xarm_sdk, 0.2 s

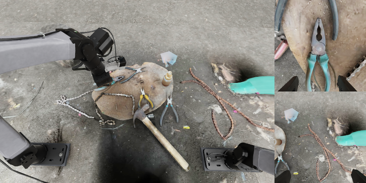R 278 -409 573, 51 1 -86, 1 -100 -1, 92. L 322 142 297, 8 -11 -99, -90 -43 -2, 63. Camera 37 -12 808, 40 1 -92, 3 -100 0
right.set_servo_cartesian([278.0, -409.3, 572.8, -179.6, -30.6, 0.4])
right.set_gripper_position(850)
left.set_servo_cartesian([322.2, 142.2, 297.3, -178.6, -7.6, -64.9])
left.set_gripper_position(582)

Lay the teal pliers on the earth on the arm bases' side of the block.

left.set_servo_cartesian([324.6, 141.2, 282.8, -179.4, -6.5, -62.8])
left.set_gripper_position(576)
